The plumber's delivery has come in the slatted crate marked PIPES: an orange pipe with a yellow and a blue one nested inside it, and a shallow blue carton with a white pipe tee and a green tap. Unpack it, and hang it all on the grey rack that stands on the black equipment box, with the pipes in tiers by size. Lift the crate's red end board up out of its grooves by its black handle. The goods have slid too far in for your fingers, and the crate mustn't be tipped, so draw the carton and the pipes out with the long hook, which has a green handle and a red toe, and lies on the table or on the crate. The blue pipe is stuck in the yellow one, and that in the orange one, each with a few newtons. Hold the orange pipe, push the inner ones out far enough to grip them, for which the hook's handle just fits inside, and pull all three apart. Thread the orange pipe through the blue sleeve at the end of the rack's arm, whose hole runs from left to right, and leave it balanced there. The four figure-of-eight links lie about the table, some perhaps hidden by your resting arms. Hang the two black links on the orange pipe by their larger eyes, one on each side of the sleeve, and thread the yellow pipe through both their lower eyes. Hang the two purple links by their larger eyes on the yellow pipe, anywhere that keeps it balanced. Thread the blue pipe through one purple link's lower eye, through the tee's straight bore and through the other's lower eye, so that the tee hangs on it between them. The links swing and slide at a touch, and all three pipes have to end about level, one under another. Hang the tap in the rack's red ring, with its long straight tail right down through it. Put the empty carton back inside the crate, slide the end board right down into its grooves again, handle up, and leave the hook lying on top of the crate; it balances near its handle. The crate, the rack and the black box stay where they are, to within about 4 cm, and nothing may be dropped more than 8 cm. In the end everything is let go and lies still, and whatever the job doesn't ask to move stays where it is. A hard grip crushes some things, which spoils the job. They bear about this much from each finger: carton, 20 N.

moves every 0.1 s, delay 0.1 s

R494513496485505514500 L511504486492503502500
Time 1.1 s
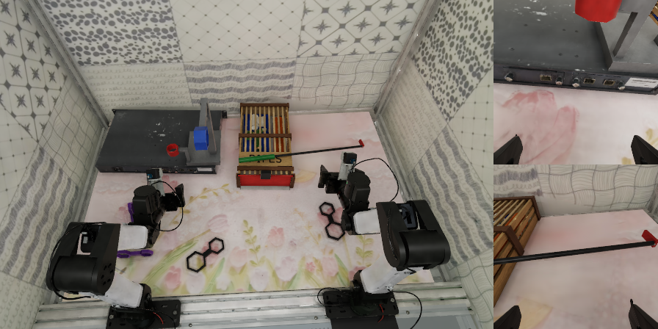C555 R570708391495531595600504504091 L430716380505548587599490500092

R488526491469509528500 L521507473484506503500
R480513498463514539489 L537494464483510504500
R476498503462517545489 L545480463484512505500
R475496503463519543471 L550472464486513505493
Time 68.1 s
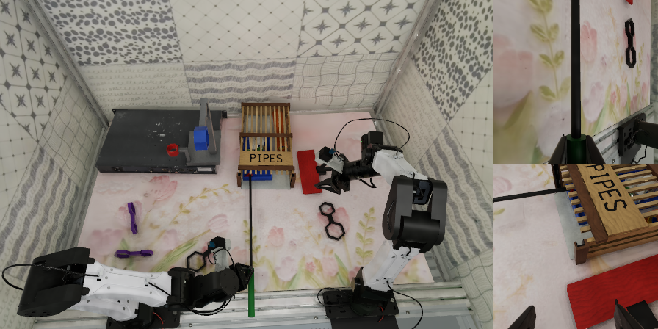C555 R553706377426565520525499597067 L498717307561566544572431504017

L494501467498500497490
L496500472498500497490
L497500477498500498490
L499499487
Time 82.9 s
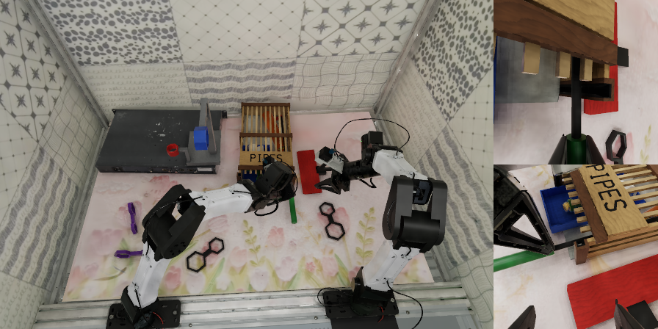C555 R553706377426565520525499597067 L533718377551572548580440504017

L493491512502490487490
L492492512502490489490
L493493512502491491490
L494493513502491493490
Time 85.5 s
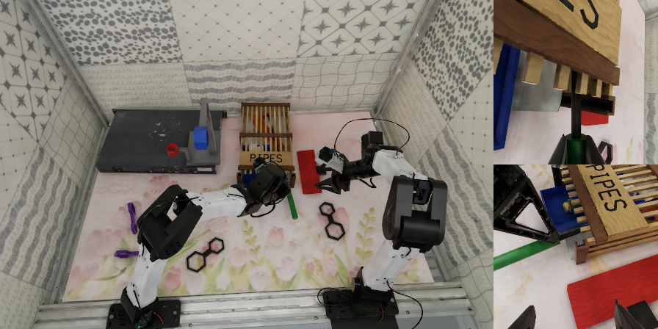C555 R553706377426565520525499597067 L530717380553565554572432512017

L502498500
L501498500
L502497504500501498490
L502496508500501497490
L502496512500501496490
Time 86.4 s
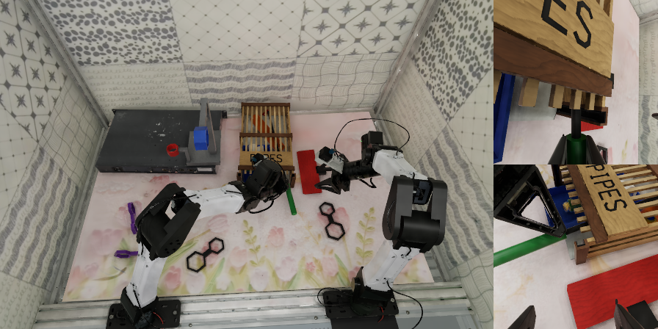C555 R553706377426565520525499597067 L529715383555564554570430511017

L499503515501497499490
L498503516501497499490
L496504516501495499490
L494504517501493499490
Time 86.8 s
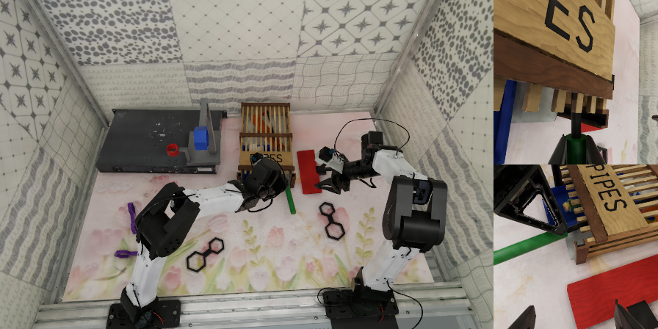C555 R553706377426565520525499597067 L528715383555564553570430511017

L495504516501494499490
L497504514501494499490
L499504512501495499490
L499504511501496499490
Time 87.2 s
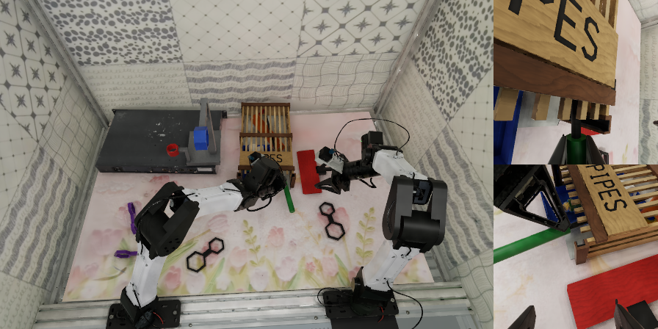C555 R553706377426565520525499597067 L527715385554564555570430513017

L500504511501496499490
L500504511501496499490
L500504510501496499490
L500503508501497499490
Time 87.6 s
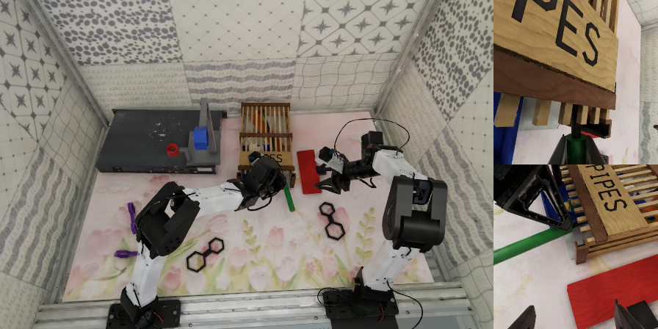C555 R553706377426565520525499597067 L527715387553563556569429514017

L500504503
L501503500
L501503499
L501503498
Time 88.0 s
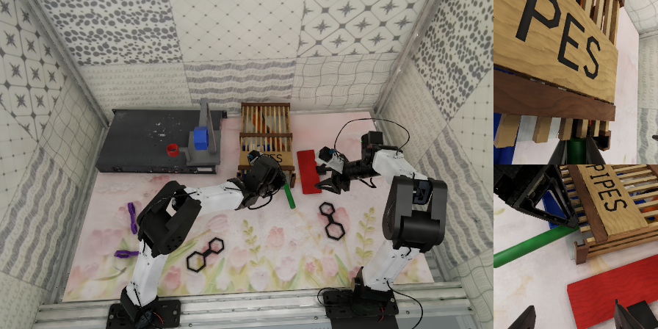C555 R553706377426565520525499597067 L527715388553562558568428515017

L500503498
L500503498
L500503497
L500503497
L500503497
L500503498
L500503498
L499503498
L499503498
L499503499
L499503498
L500503498
L500502498
L499502499
L499502497
L499502494
L500502490
L500502487500501500490
L501502482499503500490
L503502478499505501490
L504502475499507502490
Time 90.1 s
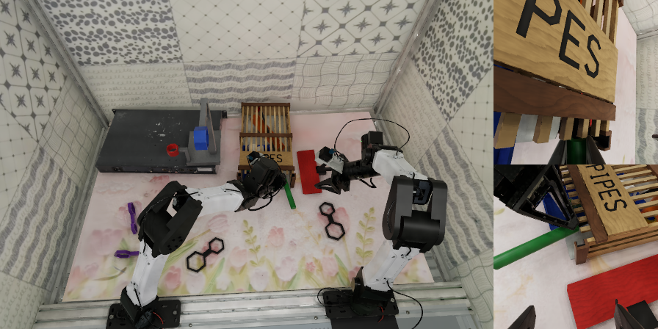C555 R553706377426565519525499597067 L527716388554560559567427514017

L505502471498508503490
L507498471498509502490
L508491475498508499490
L507489476498507498490
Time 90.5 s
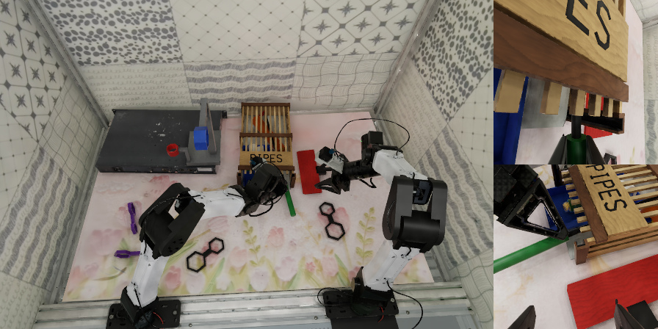C555 R553706377426565519525499597067 L529719382554562556571430510017

L505489476497507498490
L505489475497506497490
L504489476497506497490
L503489479497505497490
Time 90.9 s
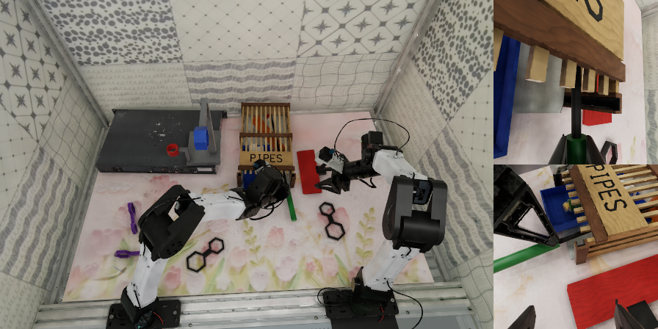C555 R553706377426565519525499597067 L530719378556563554571430506017

L503489481497504497490
L502489481497504497490
L502489480497504498490
L502489482497503498490
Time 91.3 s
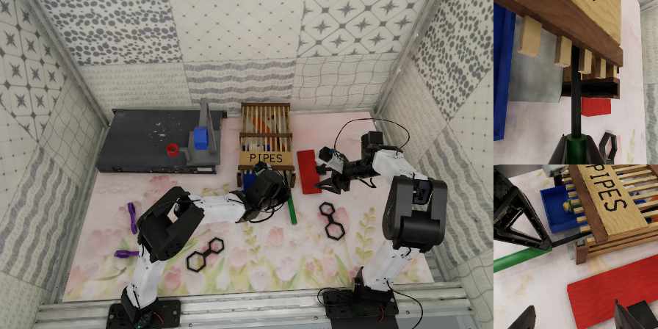C555 R553706377426565519525499597067 L531719376557563553572430505017

L501490482497503498490
L500490482497503498490
L499490484497503498490
L500490487497502498490
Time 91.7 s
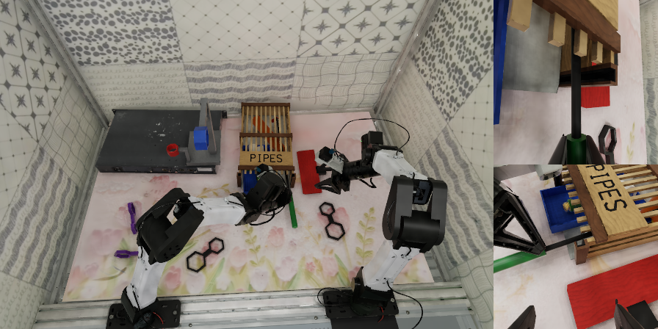C555 R553706377426565519525499597067 L531719373558563552572430504017

L500490489497502497490
L499490490497502497490
L499490490497502497490
L499490490497501498490
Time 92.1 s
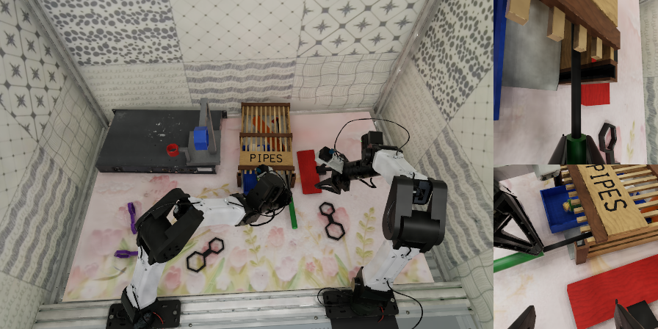C555 R553706377426565519525499597067 L531719373559563551572430503017

L500490492497501498490
L501492494
L500497497
L499502499
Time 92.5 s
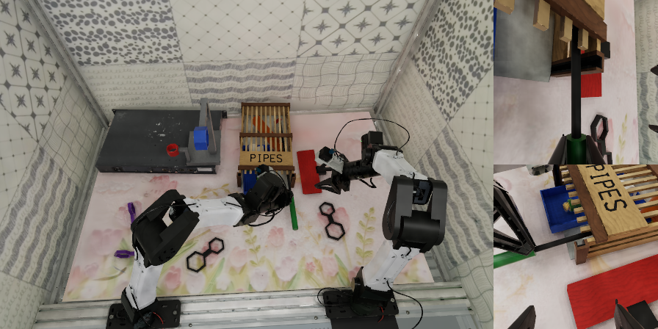C555 R553706377426565519525499597067 L532716371561562549570429503017

L498503500
L499503500
L499502500
hold
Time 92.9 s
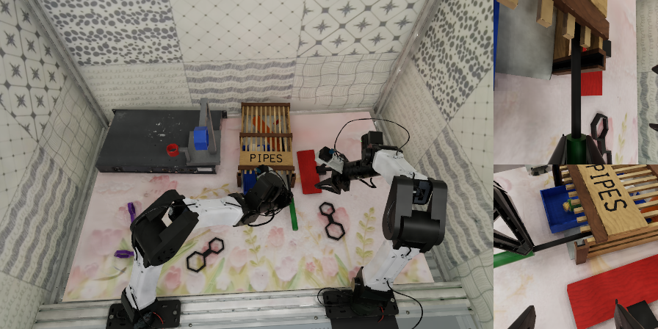C555 R553706377426565519525499597067 L532716370561563548570429504017

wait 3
L499500506501499500490
L498500510500497501490
L497499518500496500490
L498497524501495500490
L499495530501493499490
L500497533501493498490
L500500533501492497490
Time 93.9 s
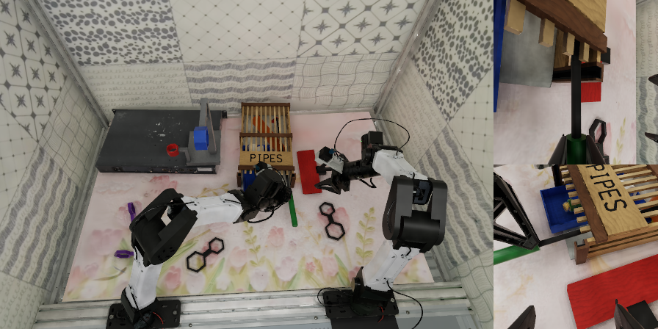C555 R553706377426565519525499597067 L531715373560563549570429507017

L500500534502492496490
L499498533503492495490
L499498532503492494490
L496497528504491493490
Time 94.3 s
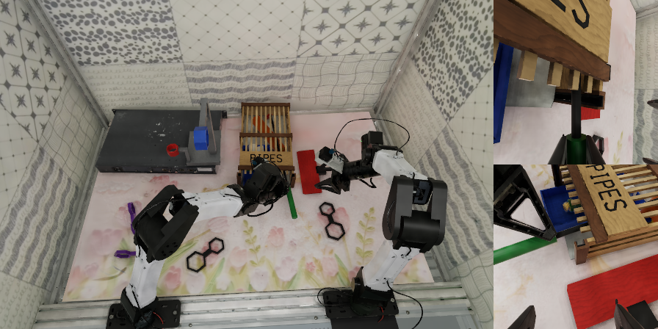C555 R553706377426565519525499597067 L529715380558562552568427511017

L494496525505491491490
L492496521505491491490
L490496520506490490490
L489496518505489491490
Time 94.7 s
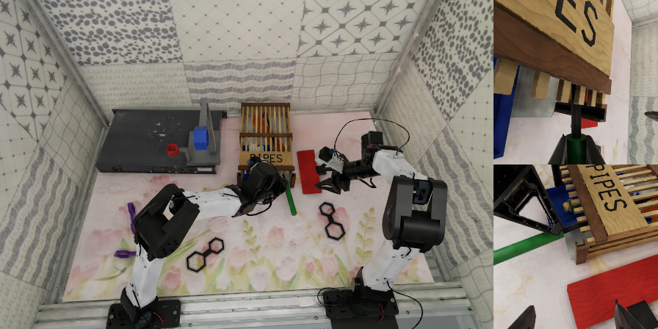C555 R553706377426565519525499597067 L528715382559559555563424513017

L489495515504488491490
L490497509503488492490
L491497503503490493490
L494495497503493494490
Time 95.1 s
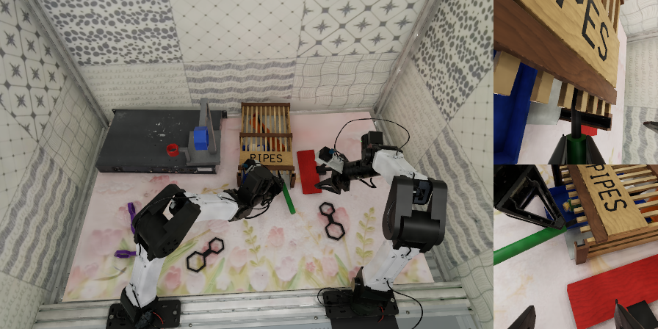C555 R553706377426565519525499597067 L524717383557554562557420517017

L496494493502495496490
L499493493501496497490
L500493493501497497490
L499495495501498498490
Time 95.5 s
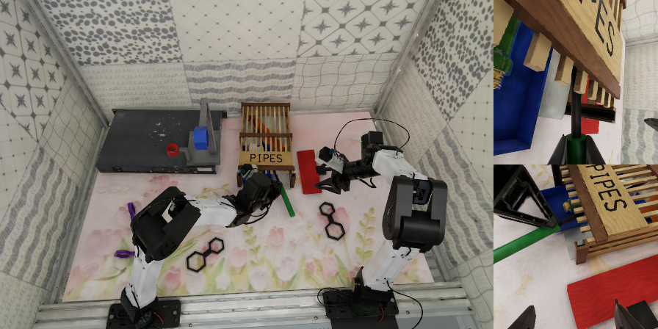C555 R553706377426565519525499597067 L523717380556552564556419518017

L499495494501498498490
L499496494
L500497493
L501497492
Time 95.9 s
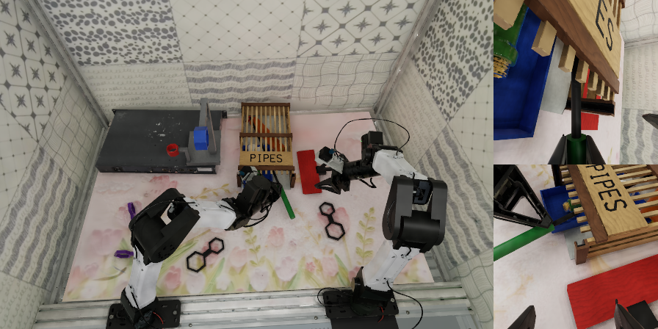C555 R553706377426565519525499597067 L523717378556552564555418518017

L501497493
L500497496
L500497499
L500497501
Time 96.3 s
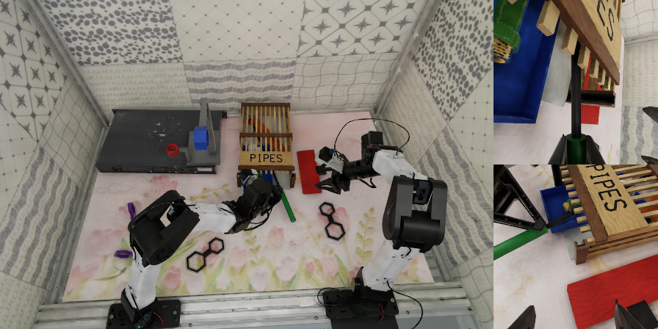C555 R553706377426565519525499597067 L523717376556552564555418518017

L500497501
L500497501
L500497501
L500497501
L500497501
L500497501
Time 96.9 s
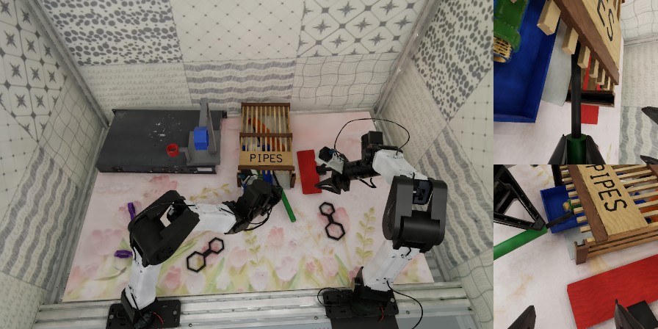C555 R553706377426565519525499597067 L523716376556552565554418518017

L500497501
L500497501
L500498501
L500498501
L500498501
L500498501
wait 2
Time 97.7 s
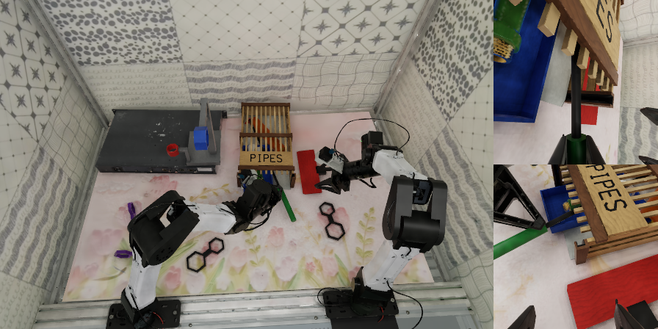C555 R553706377426565519525499597067 L523716376556551565554418518017

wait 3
L500500497
L500500494501501500490
L500500489501502500490
L501500486500503500490
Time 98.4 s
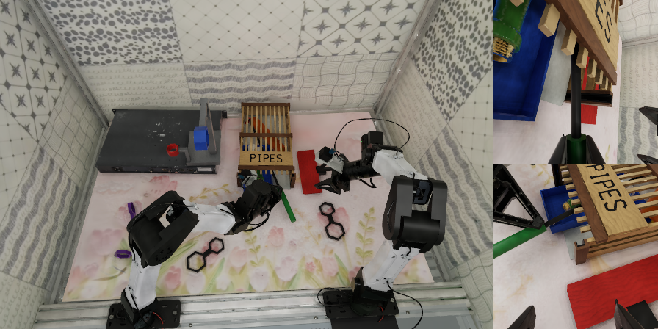C555 R553706377426565519525499597067 L523716375556551565554418518017

L502500489500503500490
L504500491500504500490
L505501492500505500490
L505502492500506501490
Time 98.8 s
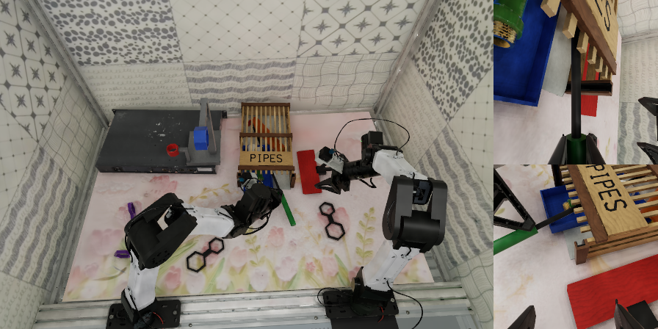C555 R553706377426565519525499597067 L523716372557551564554417517017

L507502491500507501490
L508502491500508500490
L509502492499509500490
L508502493499510500490
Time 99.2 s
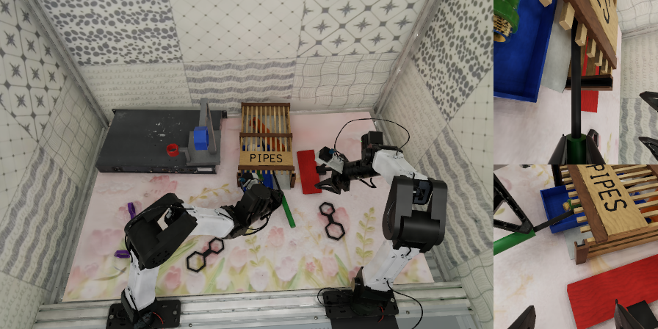C555 R553706377426565519525499597067 L524716371559551563555418514017

L508502494499510500490
L509502494499510500490
L509502495499511500490
L509502496499510500490
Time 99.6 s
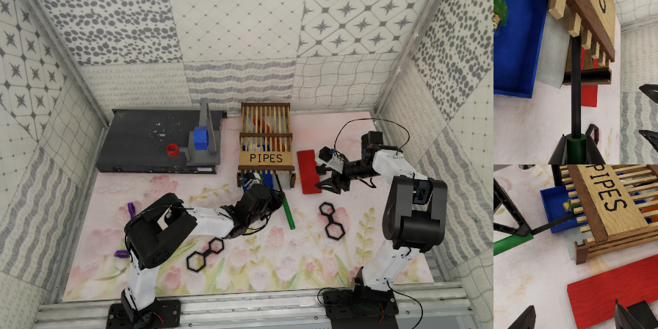C555 R553706377426565519525499597067 L525716370562551560556418511017

L509501497498509499490
L510501497499509499490
L510501496499509499490
L510501496499508499490
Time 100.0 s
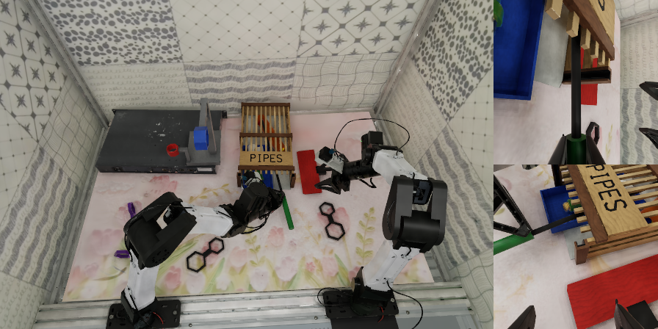C555 R553706377426565519525499597067 L525716371564551558557418509017

L510501497499507499490
L509501497498506499490
L508502497498505499490
L507502497499504500490
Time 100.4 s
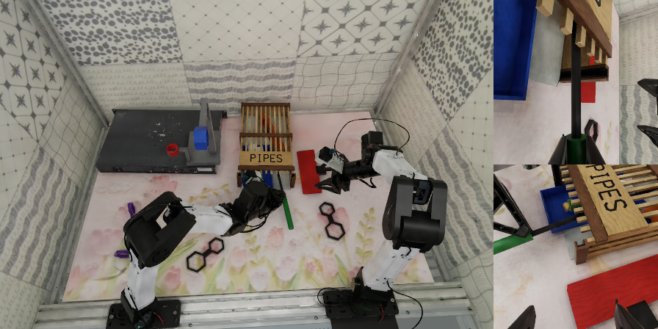C555 R553706377426565519525499597067 L526715371566551556556418508017

L505504498499503500490
L504505497
L502505498
L501504499
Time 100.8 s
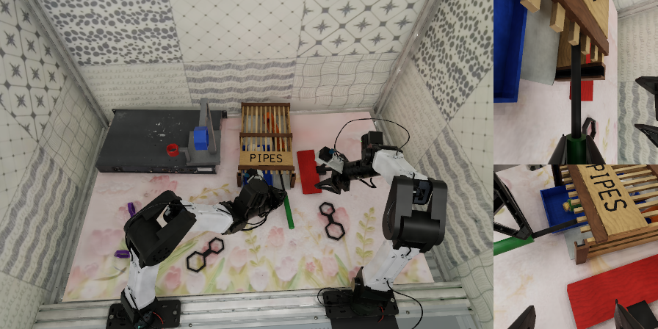C555 R553706377426565519525499597067 L527715371568550554556417507017

L500504499
L499504499
L499503499
L499503499
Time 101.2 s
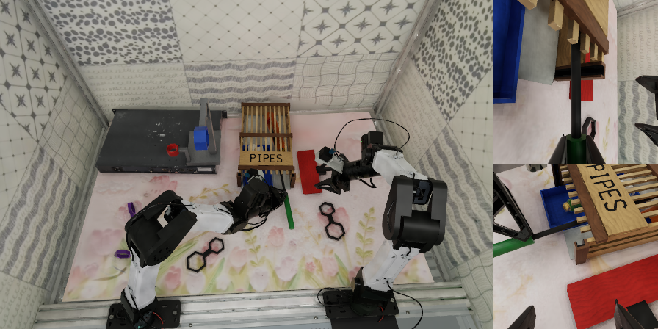C555 R553706377426565519525499597067 L527715371568550553556417506017

L499503499
L499503499
L498503500
L498503500
L498502501
L497502500
L497503500
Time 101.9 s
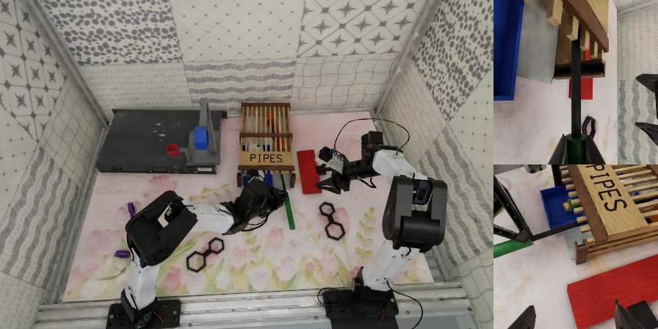C555 R553706377426565519525499597067 L528716370568550553556417506017

L497503501
L498502501
L498502500
L498502500
L500502497500501501490
L502502493
L502502493
L502503492500502501490
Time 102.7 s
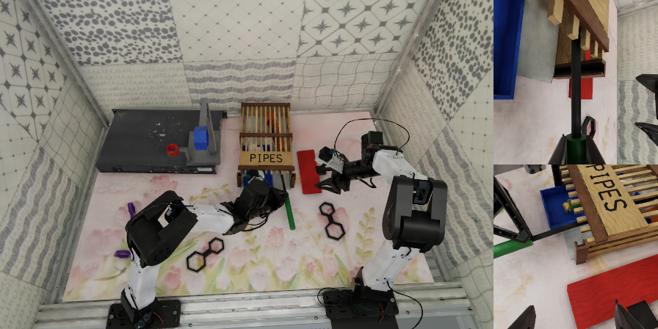C555 R553706377426565519525499597067 L528716370568550553556417507017

L503503490500503501490
L502503490500504501490
L504503488500504501490
L505502487500505500490
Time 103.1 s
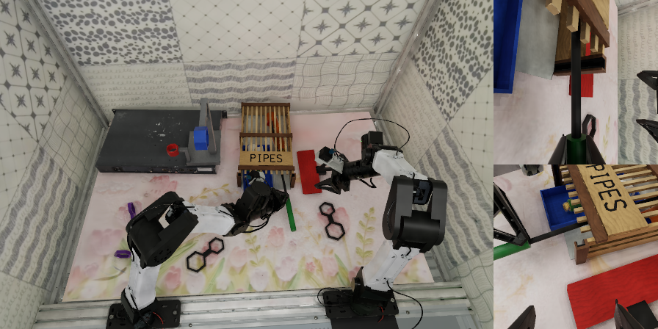C555 R553706377426565519525499597067 L528716369568551553556418507017

L505501487500505500490
L504501489500505500490
L504500491500504500490
L503500492500504500490
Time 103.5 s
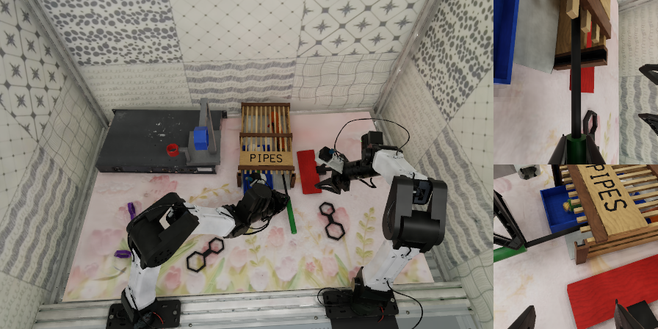C555 R553706377426565519525499597067 L529716368568551552557418506017

L503500492500504500490
L503500493500504500490
L503500493500504500490
L503500493500504500490
